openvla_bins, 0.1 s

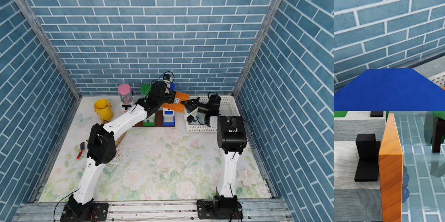R 93 -49 952, -93 -27 23, 0 -64 -77, 6. L 11 -115 921, 35 -44 83, 92 30 -23, 65. Camera 867, 0 -64 -77

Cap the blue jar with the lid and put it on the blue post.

131 129 127 129 128 128 0 128 128 128 128 128 128 113
